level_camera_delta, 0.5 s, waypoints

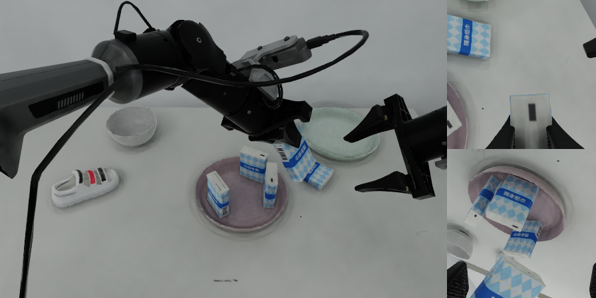R 203 347 328, -61 75 26, 5 36 -93, 78. L 99 332 358, 68 72 14, 67 -54 -50, 16. Camera 527, 0 70 71, 100 0 0

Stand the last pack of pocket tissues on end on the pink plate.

R504526525531437476501 L433516554519506530484
